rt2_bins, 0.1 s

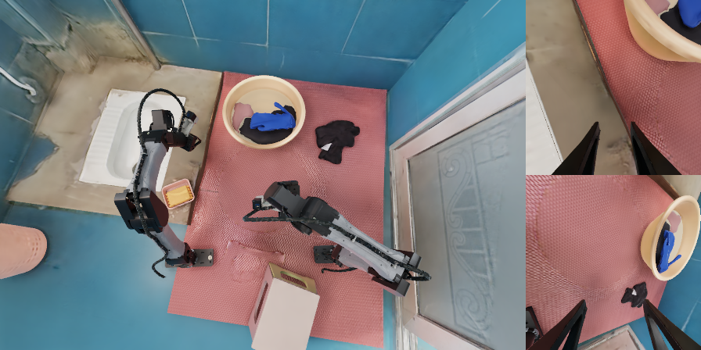R 220 -76 247, 45 15 -88, 89 3 45, 74. L 492 282 132, 40 -31 -86, -52 -85 7, 41. Camera 87 -14 975, 27 1 -96, -3 -100 -2

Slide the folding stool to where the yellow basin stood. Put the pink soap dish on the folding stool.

0 117 129 129 125 129 139 40 124 131 127 127 128 125 145
